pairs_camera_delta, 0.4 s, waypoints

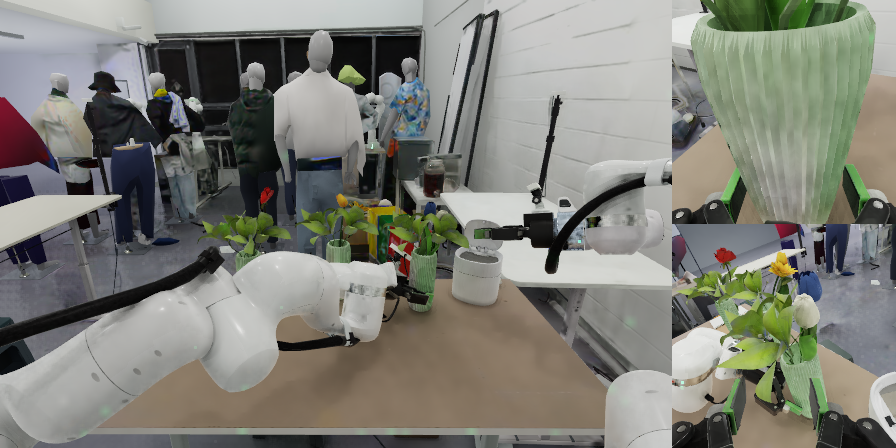R 367 25 940, -84 4 55, 55 -2 84, 59. L 256 197 1097, 85 18 50, 44 28 -85, 83. Camera 606, -1 -94 -33

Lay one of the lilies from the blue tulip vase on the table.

R: position x=+0 y=+0 z=+0 rotation rx=-0.1 ry=+0.0 rz=+0.0 grip=+1 | L: position x=+1 y=+0 z=+2 rotation rx=+0.2 ry=-0.2 rz=+0.0 grip=-50
